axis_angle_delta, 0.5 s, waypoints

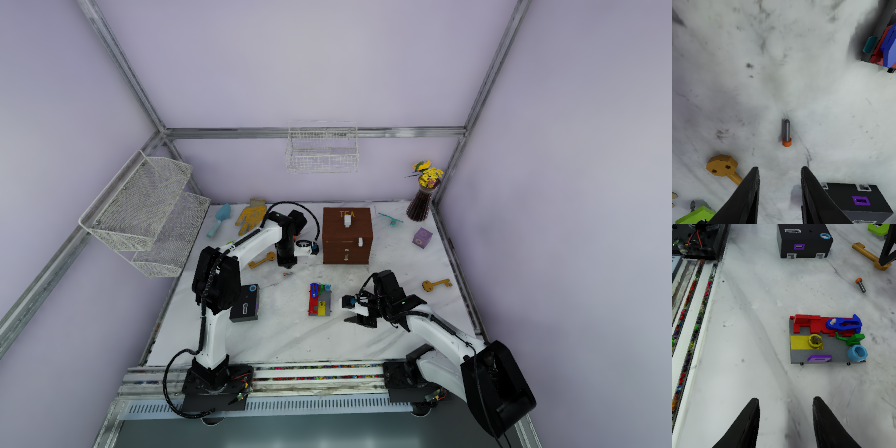R 169 -97 91, 10 77 -62, 99 -5 9, 40. L 367 118 80, 2 7 -100, -98 -17 -3, 31. Camera -109 -49 904, 63 -2 -78, -3 -100 0

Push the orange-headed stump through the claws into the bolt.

right position: 0.0 0.0 0.0; rotation: 0.53 0.80 -0.28 0.1; gripper: 4.0
left position: -0.3 0.2 -1.9; rotation: 0.44 0.89 0.08 2.2; gripper: 3.0
